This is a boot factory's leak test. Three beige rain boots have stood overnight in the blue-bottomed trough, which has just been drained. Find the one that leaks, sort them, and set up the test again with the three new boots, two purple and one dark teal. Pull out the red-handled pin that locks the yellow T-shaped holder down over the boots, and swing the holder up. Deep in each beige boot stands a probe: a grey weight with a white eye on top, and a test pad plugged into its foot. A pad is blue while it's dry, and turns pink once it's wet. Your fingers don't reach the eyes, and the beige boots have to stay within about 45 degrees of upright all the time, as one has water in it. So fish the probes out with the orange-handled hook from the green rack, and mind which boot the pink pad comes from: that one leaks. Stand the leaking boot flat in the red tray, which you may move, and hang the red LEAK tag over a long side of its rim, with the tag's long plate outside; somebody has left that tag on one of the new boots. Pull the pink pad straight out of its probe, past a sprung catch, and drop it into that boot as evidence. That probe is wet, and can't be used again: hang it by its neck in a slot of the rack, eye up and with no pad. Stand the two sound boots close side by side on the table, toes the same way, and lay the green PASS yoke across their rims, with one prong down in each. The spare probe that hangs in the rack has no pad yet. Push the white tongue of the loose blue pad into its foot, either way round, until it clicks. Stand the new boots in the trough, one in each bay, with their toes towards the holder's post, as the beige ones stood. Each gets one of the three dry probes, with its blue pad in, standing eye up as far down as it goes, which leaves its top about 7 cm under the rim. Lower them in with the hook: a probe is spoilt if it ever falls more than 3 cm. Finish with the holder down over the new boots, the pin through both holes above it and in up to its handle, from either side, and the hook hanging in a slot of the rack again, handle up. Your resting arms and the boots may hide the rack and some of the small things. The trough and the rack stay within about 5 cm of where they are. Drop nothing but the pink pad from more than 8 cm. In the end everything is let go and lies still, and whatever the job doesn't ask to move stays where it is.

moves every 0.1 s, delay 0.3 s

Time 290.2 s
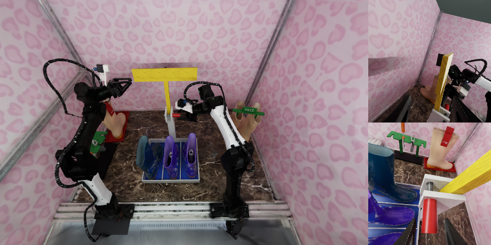C550 R482640379411544513504478598038 L434599398587477543533462413056

R501486499505501501500 L504490488504501501500
R501487498504501501500 L504490489504501501500
R501487498504501501500 L504491489504501501500
R501488498504501501500 L503494492503501501500
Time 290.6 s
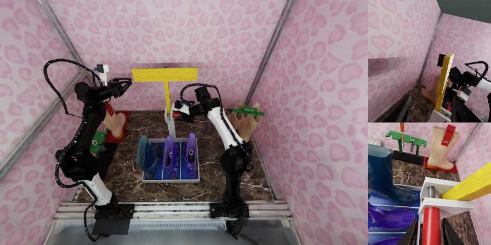C550 R479642379411544513504479598036 L433598398587477544534463414056

R501492498 L502498496
R500497499
R499503500 L500503501
R499506501 L501503501
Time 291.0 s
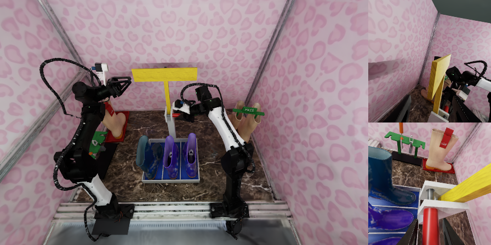C550 R480639378411543516505475597036 L434595396587476543534466412056

R499506501 L501503501
R499505501 L500503501
R499505501 L500503501
R499505501 L500502501
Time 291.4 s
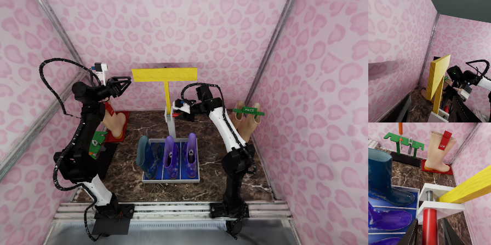C550 R480638378411542517506474596036 L434595395587476543534467412056

R499505501 L500502501
R499504501 L500502501
R499503501 L500502502
R499502501 L500502502
R500502501 L500501501
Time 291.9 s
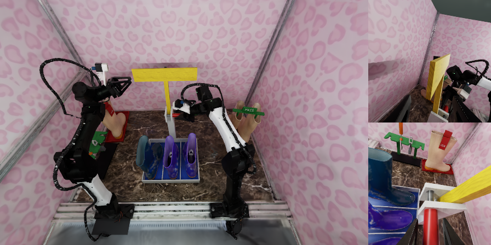C550 R480638378411543516505475597036 L435595395588476542533467412056

R500502501 L500501502
R500502501
R500502501
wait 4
R500500500500500500464 L504501505499499500500
R500500500500500500464 L508501508498499500500
R500500499499500500479 L511499509
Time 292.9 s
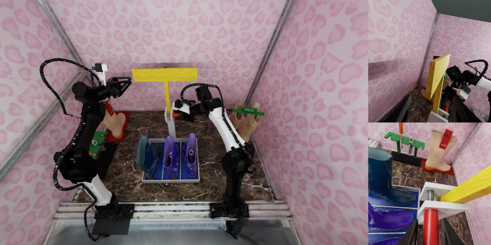C550 R480639378411543516505475597036 L435595395588476542533467412056

R500500499499500500479 L512496510
R505500498499499500479 L511495510499497499500
R511501497 L510495510499497499500
R516501497 L510495510499497499500
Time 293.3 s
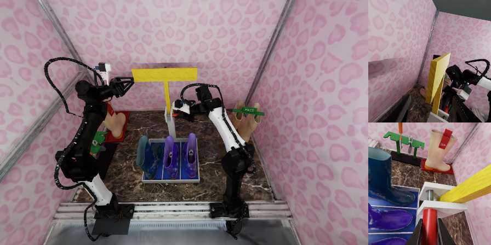C550 R480639378411543516506475597021 L438596396588478541532466412056

R519501495 L510495511499497499500
R521501495 L511495511499497499500
R522500495 L511496511499497499500
R524500496 L511495509
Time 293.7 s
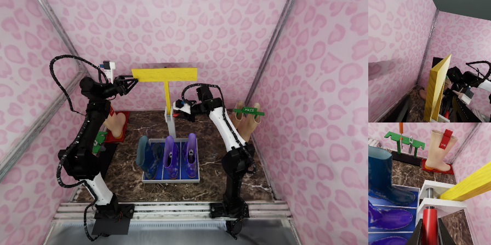C550 R481639378411542516505475597021 L442595398589478541532466412056

R524499498 L511494508501498499500
R519499497 L506494506
R514499497500502497490 L502496505
R508498497 L498497504
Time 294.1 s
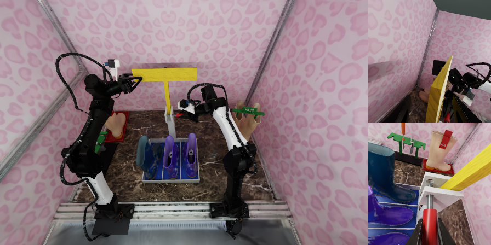C550 R486639378410541514504476597021 L447594400589478541532466412056

R507498498 L497497503
R507498498 L498497503
R507498498 L498497503
R507498498 L498497502
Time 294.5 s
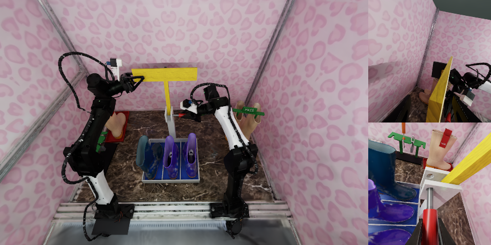C550 R488639378410541514504476597021 L449594401589477541532466411056

R506498498 L498497501
R505498498 L499499501
R503498499
R501498499
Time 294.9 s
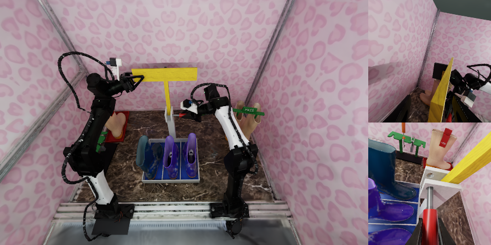C550 R489639378410542515504476597021 L448593401588477542533466412056

R499498499
R497498499
R497498499
R498498499
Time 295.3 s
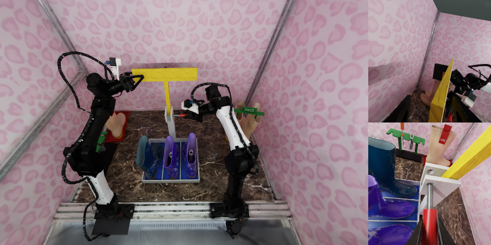C550 R491640378412544516506476597021 L448593401588477542533466412056

R498498500
R499498500
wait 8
L500500490507497504491
L500500479514495509491
L499500467518493512490
L499492455522492513494
L500488446528492514500
L501491444531492516500
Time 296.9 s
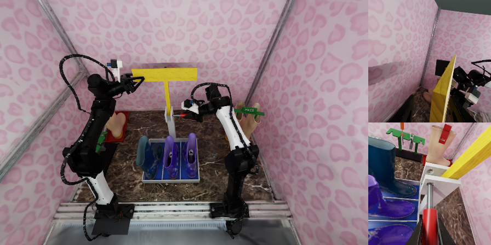C550 R491640378412544516506476597021 L448596401588479543537472412046

L501498435536492520500
L501502427540492524500
L500511422544493527492
L499516422546494528492
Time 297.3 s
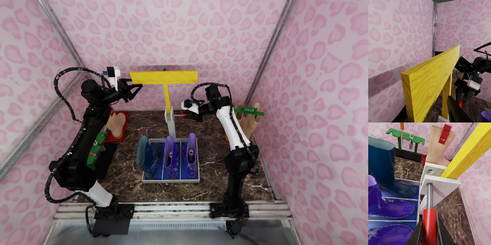C550 R491639378412544516506476597021 L446596389586482548549496413042

L499526425547495530491
L498532427547495530495
L498541433545495531493
L498549439543495531495
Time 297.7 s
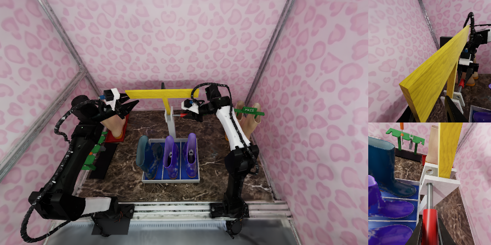C550 R491639378412544516506476597021 L444601369584486552553539425034

L500556450539496529492
L502561459535496528494
L503558471528498524494
L504552478524498520500
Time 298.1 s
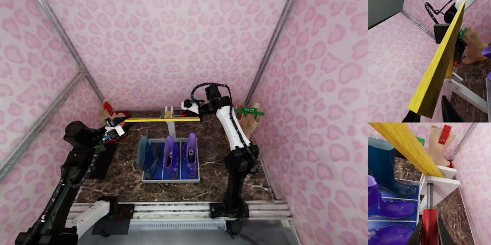C550 R491639378411544516506476597021 L443614348584489554539580454026

L503547484520499517495
L503548489518499515500
L502547491514499513495
L502545492510500510500
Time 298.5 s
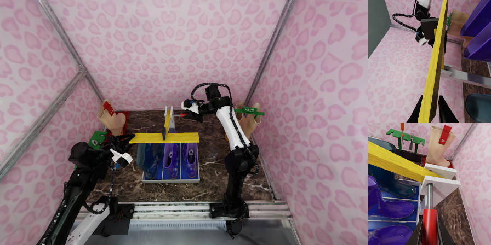C550 R490639378411543516506476597021 L443630337584494554519596481019

L502530494507500507500
L502515495505501503500
L502505496503501501500
L501506496
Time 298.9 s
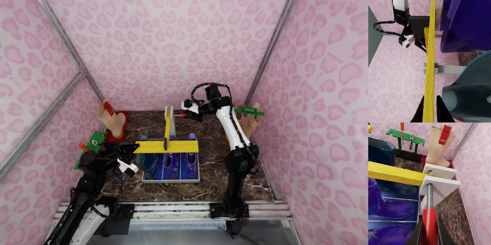C550 R490639378411543516506476597021 L444645335584498555507599493014

R494500502 L501507496
R487499503501501500490 L501507496
R482499503 L501507496
R479500502 L502507497
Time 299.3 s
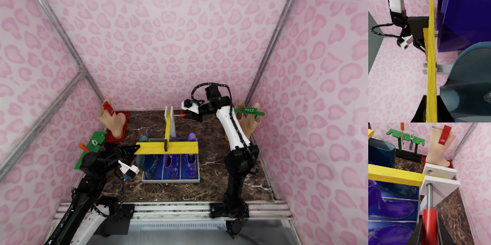C550 R490639378411543516506476597021 L444646335584498555505600497014

R478501503 L502507498497502500500
R477501503 L502507498496502500500
R476501501 L502507498496502500500
R476502500499499501490 L502507498496502500500
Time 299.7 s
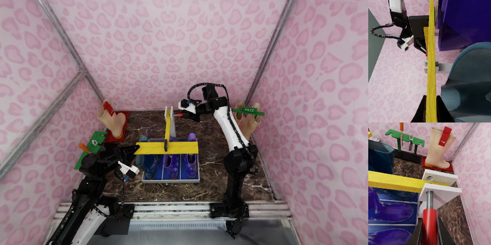C550 R486639378412544517506474597021 L444646335583496556505600499014

R481502500 L502506498496502500500
R486502500 L502506498497502500500
R488502500498498502490 L502506498497502500500
R488502500498498502490 L502505499
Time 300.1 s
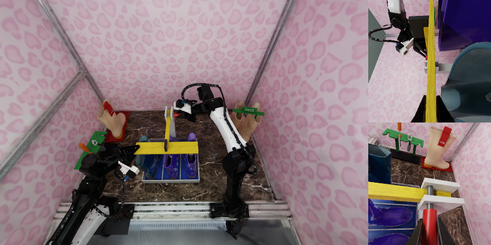C550 R481639378412545518507474596021 L444646335583496556505600499013

R489502500498498502490 L501505499
R491502500 L501505499
R495502500 L501505499
R495502500 L501505500
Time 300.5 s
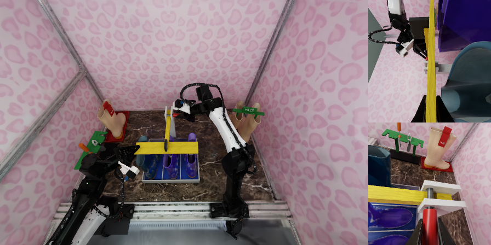C550 R480639378412544518507474596021 L444646334583496555505600499013

R495501500 L501505500
R495501500 L501505500
R498501500500499500529 L490506501496496501500
R500500499500500500529 L480508501494491501500
R500501499500500500524 L470505502494487501505
R505504503 L466501504495485500505
